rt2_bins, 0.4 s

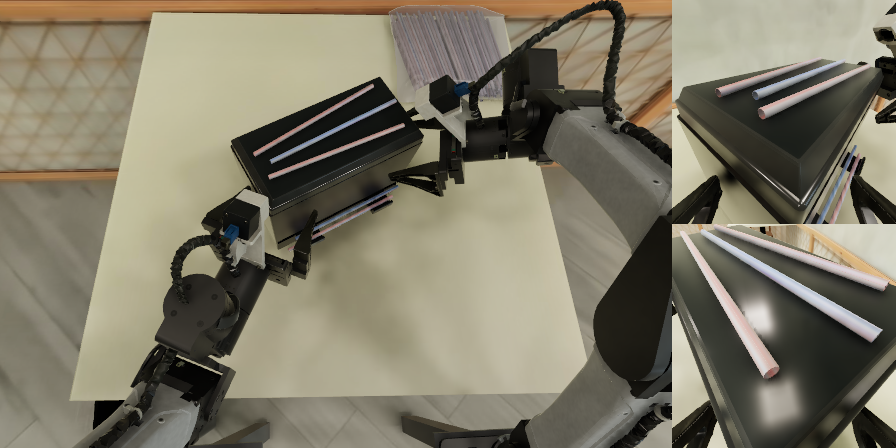R 427 -88 166, 15 92 -37, 99 -17 -2, 93. L 334 86 174, 91 -40 -8, -40 -92 1, 93. Camera 107 33 660, 38 -4 -92, -4 -100 3

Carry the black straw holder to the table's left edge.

0 143 156 129 130 130 151 0 128 137 130 125 130 165 0
